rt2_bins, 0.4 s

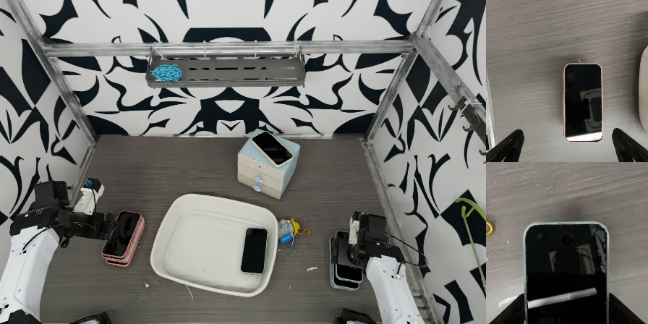R 220 -357 69, 36 -8 -93, -20 -98 0, 74. L 284 359 159, 47 -6 -88, -17 -99 -3, 90. Camera -95 -42 910, 62 -1 -78, -1 -100 0

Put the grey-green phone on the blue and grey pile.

0 123 129 120 129 135 127 160 128 128 128 128 128 128 1
